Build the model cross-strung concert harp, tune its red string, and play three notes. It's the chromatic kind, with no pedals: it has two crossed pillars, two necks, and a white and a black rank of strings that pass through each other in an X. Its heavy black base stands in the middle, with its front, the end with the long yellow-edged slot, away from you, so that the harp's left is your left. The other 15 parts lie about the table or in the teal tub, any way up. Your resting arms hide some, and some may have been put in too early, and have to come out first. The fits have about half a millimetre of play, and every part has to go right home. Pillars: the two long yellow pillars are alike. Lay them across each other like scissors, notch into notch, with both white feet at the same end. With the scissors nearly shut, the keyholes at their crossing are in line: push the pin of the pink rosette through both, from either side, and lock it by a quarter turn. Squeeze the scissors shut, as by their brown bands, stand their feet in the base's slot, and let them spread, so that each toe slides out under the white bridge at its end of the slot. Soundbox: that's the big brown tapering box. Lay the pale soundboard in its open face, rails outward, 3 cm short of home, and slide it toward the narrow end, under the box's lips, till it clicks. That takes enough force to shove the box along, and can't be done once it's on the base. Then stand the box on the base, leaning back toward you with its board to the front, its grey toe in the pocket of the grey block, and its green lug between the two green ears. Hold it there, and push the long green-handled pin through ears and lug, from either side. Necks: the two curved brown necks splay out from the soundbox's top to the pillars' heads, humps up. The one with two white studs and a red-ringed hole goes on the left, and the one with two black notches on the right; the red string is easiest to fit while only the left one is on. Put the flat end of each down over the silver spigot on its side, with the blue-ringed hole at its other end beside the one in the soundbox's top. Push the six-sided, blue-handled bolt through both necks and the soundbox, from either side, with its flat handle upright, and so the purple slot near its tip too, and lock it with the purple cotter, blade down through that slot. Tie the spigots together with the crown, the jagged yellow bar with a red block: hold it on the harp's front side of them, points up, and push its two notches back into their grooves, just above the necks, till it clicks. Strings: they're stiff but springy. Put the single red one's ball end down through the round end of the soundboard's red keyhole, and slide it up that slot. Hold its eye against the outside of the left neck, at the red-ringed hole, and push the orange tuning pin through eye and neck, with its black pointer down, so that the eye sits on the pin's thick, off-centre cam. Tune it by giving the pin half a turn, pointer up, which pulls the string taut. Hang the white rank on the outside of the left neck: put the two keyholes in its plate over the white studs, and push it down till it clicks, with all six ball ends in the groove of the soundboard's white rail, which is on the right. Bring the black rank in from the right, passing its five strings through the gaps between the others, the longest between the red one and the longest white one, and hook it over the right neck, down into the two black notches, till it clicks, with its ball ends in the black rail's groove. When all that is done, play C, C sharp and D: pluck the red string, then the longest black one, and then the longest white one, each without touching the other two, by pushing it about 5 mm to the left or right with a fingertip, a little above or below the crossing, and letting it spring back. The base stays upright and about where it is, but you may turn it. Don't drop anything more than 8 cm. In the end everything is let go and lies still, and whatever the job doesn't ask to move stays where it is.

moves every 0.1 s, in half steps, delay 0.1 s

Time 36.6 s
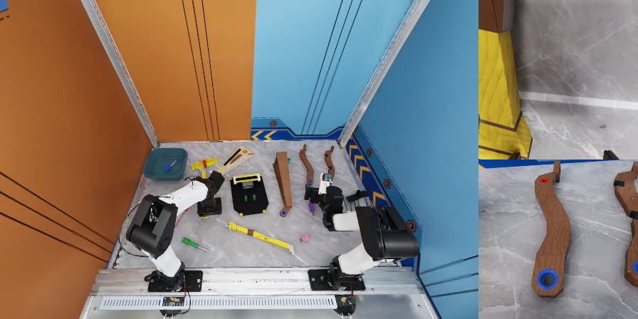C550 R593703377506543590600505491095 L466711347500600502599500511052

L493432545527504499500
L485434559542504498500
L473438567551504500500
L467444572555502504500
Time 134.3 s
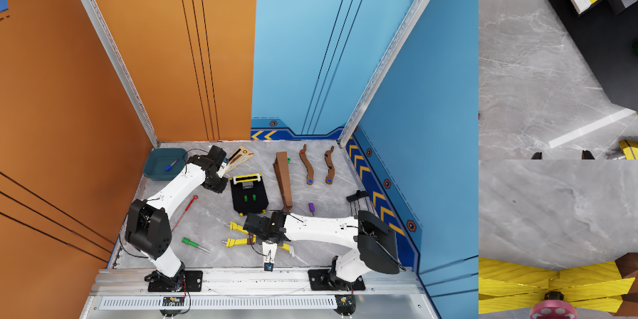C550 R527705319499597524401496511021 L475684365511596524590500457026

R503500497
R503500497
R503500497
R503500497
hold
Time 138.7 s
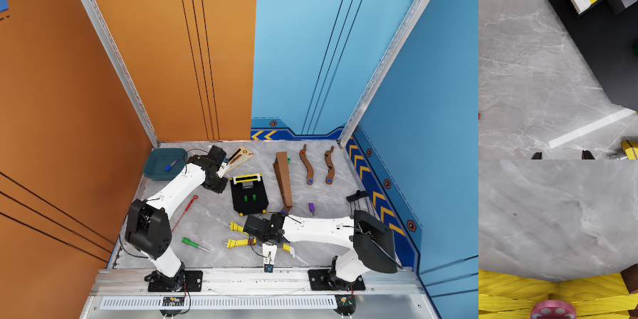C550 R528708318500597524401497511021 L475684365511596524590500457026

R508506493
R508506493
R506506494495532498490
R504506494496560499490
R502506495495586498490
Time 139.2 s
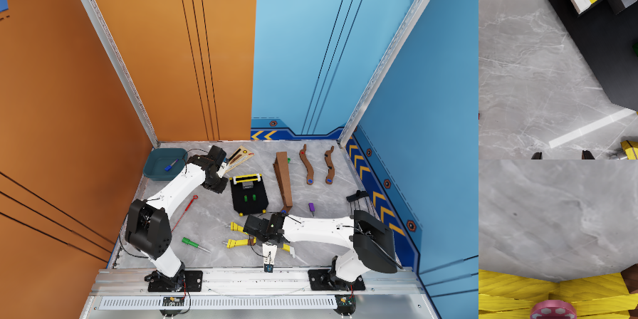C550 R528708318501597524401497516021 L475684365511596524590500457026

R502506495497598497490
R502506495497574499490
R504506494499546498490
R504506494499524498490
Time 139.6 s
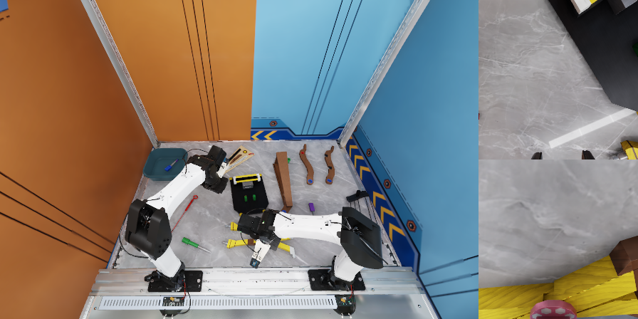C550 R528708318509597521415497552021 L475684365511596524590500457026

R504506494497512497490
R504506494497506497490
R504506494
R504506494
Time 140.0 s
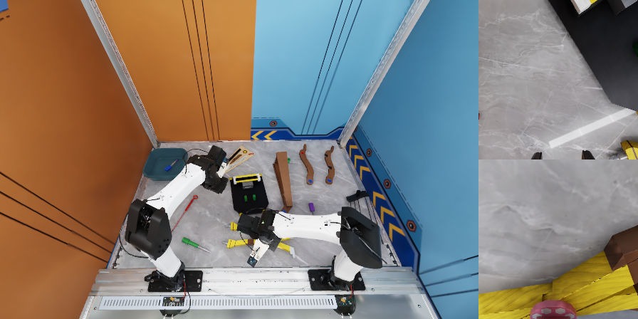C550 R528708318510597521419496558021 L475684365511596524590500457026

R504506494
R504506494
R504506494
R505506496
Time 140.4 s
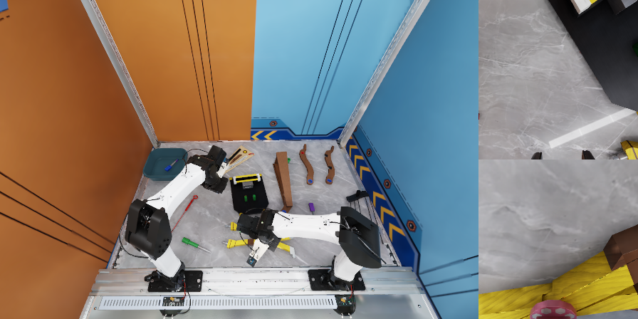C550 R528708318511597521419496559021 L475684365511596524590500457026

R505506496
R504506494
R503506497497524499490
R501506497497550499490
R501506497497572499490
R501506497498582501490
R501506497497588503490
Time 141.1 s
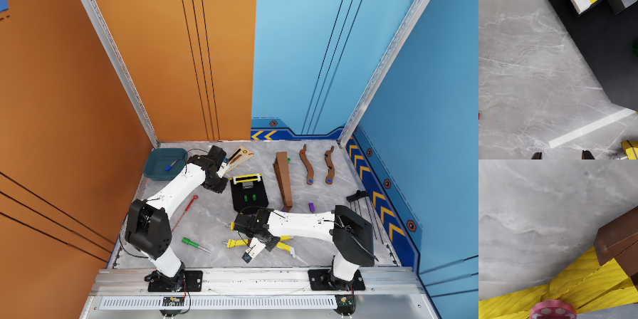C550 R527708318516597519433497574021 L475684365511596524590500457026

R501508497496590506490
R501508497496592506490
R501508497495594504490
R501508497497594503490
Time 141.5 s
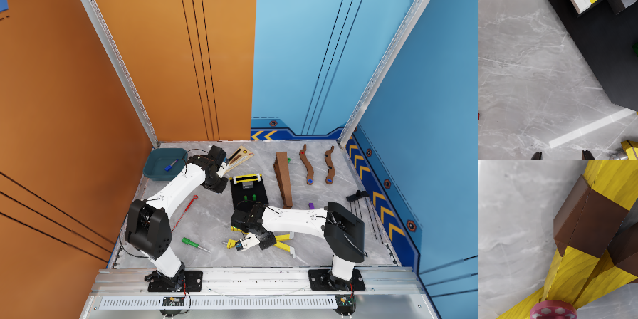C550 R528708319521597512464496593021 L475684365511596524590500457026

R501508497497594503490
R501508496497568503490
R501508496496542501490
R502508495496522501490
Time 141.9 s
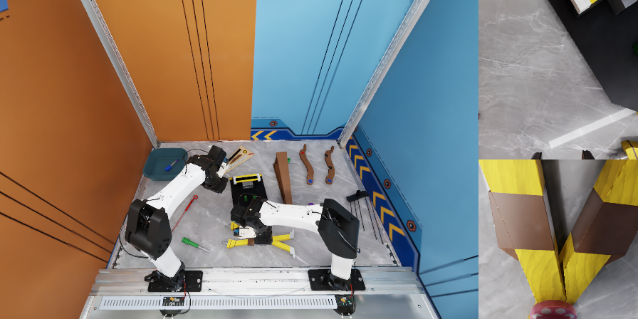C550 R528708319523597503507495600021 L475684365511596524590500457026

R502508495496512499490
R501508496496508501490
R502508495494506500490
R502508495494504500490
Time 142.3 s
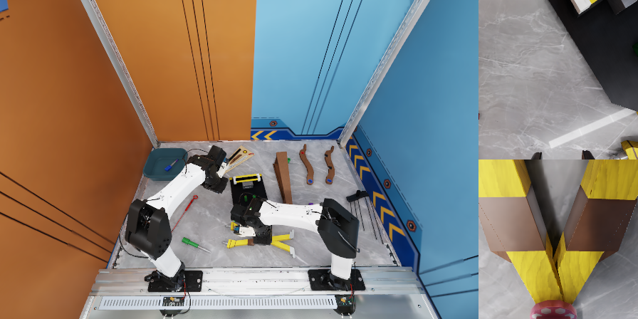C550 R528708319523597503513494599021 L475684365511596524590500457026

R502508495494504500490
R502508495494504500490
R502508495494504500490
R501508496494504500490
R502508495494504500490
R502508495494504502490
R502508495494502502490
R502508495494502502490
R501504497498502501516
R501500497500500500516
R501500497500500500514
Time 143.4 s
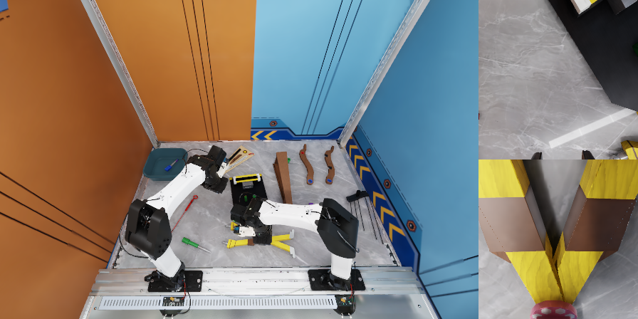C550 R528709318524597502514495599029 L475684365511596524590500457026

R500494506
R497490510504498505500
R495490510506498504500
R495490510506498504500
R495490510506498504500
R495490510506498504500
R495490510504498505500
R495490508504498505500
R495490508504498505500
R494490506504498505500
R494492506504498505500
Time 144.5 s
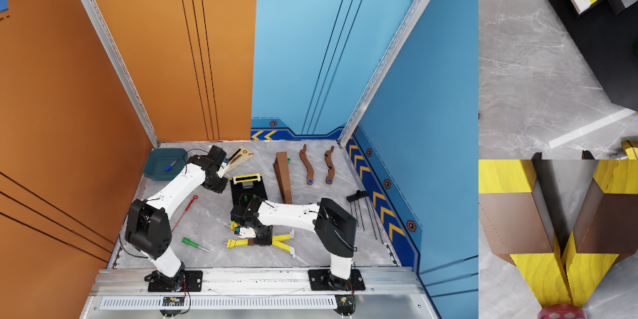C550 R529709318525597500515496599035 L475684365511596524590500457026

R496492506
R495496504
hold
hold
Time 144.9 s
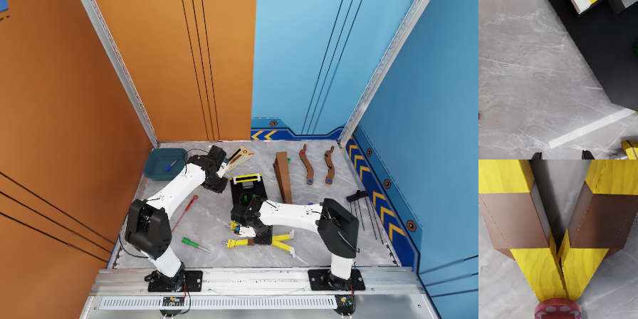C550 R528708318523597501514495599035 L475684365511596524590500457026

hold
R501482497499500496540
R504462494497500492540
R490446495497500499540
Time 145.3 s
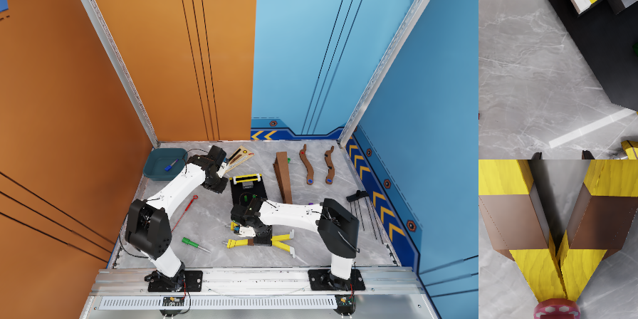C550 R528707318523597502514495599065 L475684365511596524590500457026

R476440498498502505519
R463454498497502514510
R458468496495502517500
R458482496494502519500
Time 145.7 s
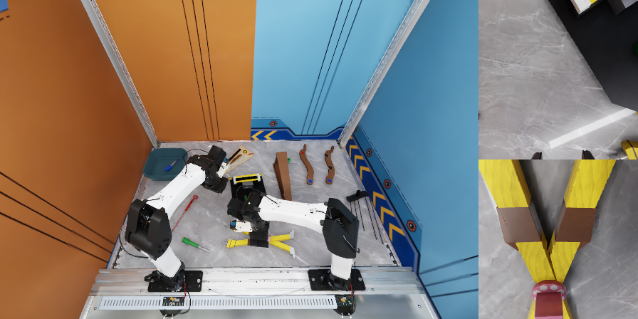C550 R523700320519598503514494599093 L475684365511596524590500457026

R464488494495502517500
R463492497496502518500
R461492499496500518500
R460490500497500520500
